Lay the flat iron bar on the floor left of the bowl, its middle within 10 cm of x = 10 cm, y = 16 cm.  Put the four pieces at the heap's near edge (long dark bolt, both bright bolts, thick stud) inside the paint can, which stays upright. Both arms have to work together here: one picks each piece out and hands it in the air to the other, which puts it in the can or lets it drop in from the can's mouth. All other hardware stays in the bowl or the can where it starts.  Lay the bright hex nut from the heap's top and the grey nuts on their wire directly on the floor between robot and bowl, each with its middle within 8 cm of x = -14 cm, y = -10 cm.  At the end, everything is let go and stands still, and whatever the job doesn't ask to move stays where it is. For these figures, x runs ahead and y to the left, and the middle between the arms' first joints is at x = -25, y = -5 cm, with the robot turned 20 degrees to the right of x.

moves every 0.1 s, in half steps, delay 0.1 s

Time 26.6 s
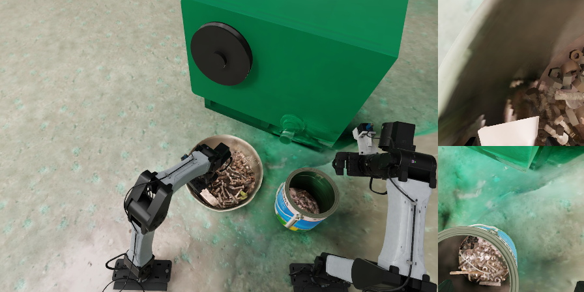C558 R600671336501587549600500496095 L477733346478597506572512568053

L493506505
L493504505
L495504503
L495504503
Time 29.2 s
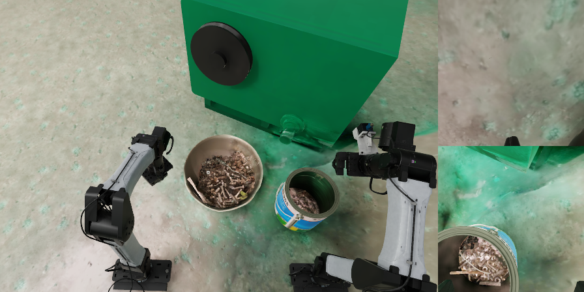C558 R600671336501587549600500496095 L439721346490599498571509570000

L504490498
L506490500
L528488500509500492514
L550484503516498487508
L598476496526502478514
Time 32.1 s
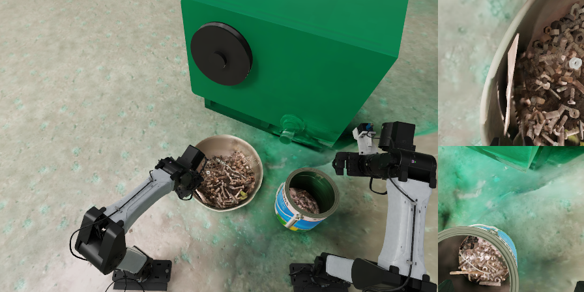C558 R600671336501587549600500496095 L473719339513597523578476559019

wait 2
L503508505501500498500
L508514515504500495500
L509536518
L506558518500500500500
L504572511
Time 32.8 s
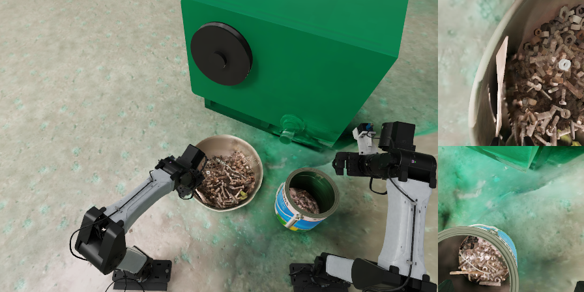C558 R600671336501587549600500496095 L475719341515595526577472558019

L502576510493500505500
L500566506495500503500
L499556504
L496546502
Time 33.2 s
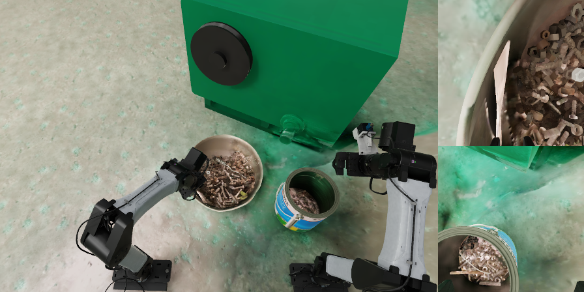C558 R600671336501587549600500496095 L476727343514596524577474558019

L496542499495500503500
L494538498493500505500
L494534495493500505500
L492530494493500505500
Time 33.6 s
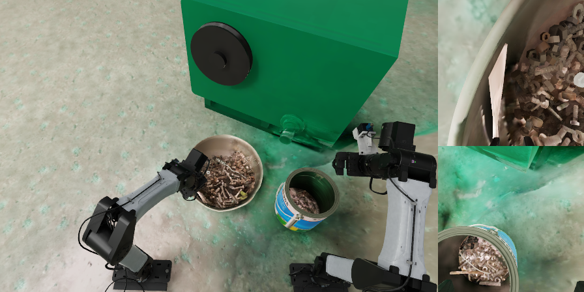C558 R600671336501587549600500496095 L476729343515596525577473558019

L492530494493500505500
L492530494493500505500
L492530494493500505500
L492528494493500505500
L492528494495500503500
L491524489493500505500
L487522487492500506500
L486514486493500505500
L486506486493500505500
L487502484493500505500
L487498484493500505500
L487498487495500503500
L487498487495500503500
L487498487
L487498487
L487498487
L487498487
L492496491
L497494497
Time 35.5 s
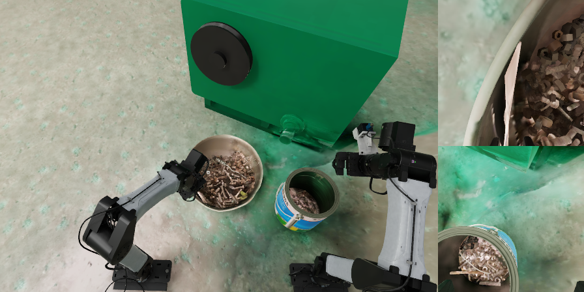C558 R600671336501587549600500496095 L474729342513597522577477559019

L502494501
L502494504
L502496504
L502498504
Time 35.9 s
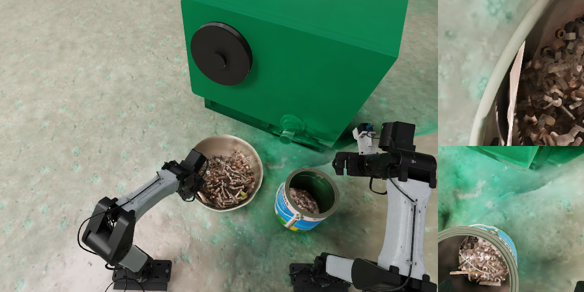C558 R600671336501587549600500496095 L474729341512597521578477559019

L503498503
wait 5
L502500504
L503502505
L505508507
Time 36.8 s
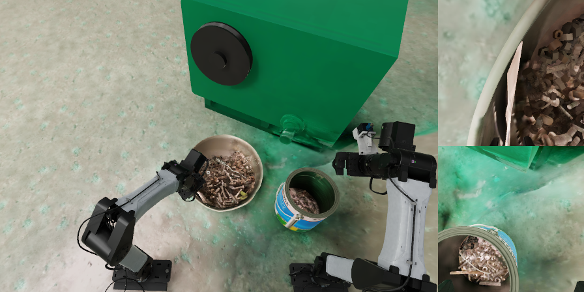C558 R600671336501587549600500496095 L474729341513597522578476558019

L505514507
L505522507
L503528505
L500532500
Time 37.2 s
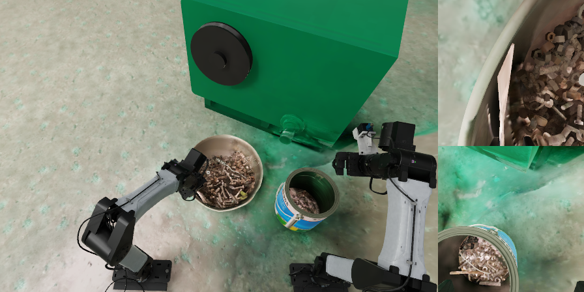C558 R600671336501587549600500496095 L475728343514596524577474558019

L498534496495500503500
L497532495493500505500
L497530495493500505500
L497530495493500505500
